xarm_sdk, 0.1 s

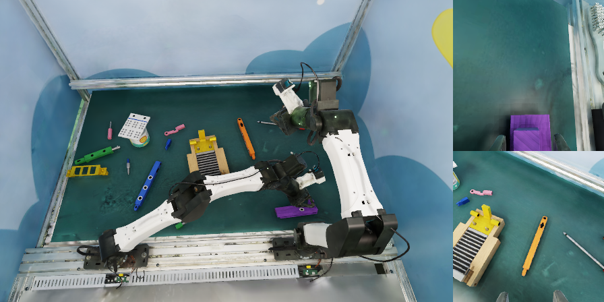R 329 -223 308, 63 44 -64, 57 -82 0, 33. L 153 -351 44, -26 -73 -63, -89 -7 45, 35. Camera -196 -40 946, 54 -3 -84, -5 -100 0
right.set_servo_cartesian([329.5, -222.9, 307.8, 179.8, -50.2, 35.2])
right.set_gripper_position(307)
left.set_servo_cartesian([153.4, -350.8, 43.5, 144.5, -39.4, -61.3])
left.set_gripper_position(330)

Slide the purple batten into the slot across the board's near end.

right.set_servo_cartesian([329.5, -222.9, 307.8, 179.9, -50.2, 35.2])
right.set_gripper_position(296)
left.set_servo_cartesian([149.2, -352.2, 41.7, 143.7, -38.8, -60.8])
left.set_gripper_position(333)
